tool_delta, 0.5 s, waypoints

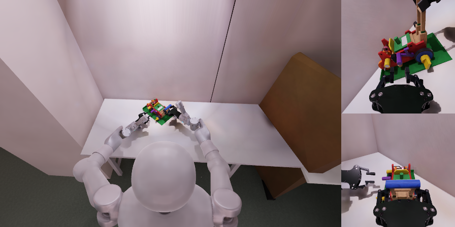R -34 965 833, -73 12 68, 68 1 73, 57. L -196 1026 822, 54 21 82, 58 61 -54, 25. Camera 1109, -1 78 63, 100 1 0

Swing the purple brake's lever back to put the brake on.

R500500500500500500494 L504500546505501515501
